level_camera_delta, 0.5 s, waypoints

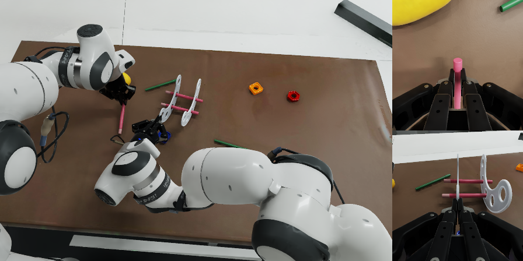R -121 836 507, 31 31 90, 95 -1 -33, 4. L -268 885 614, 5 100 0, 100 -5 -6, 11. Camera 929, 1 87 48, 100 -1 0

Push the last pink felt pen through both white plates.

R500500500500500500496 L491490490493450489489
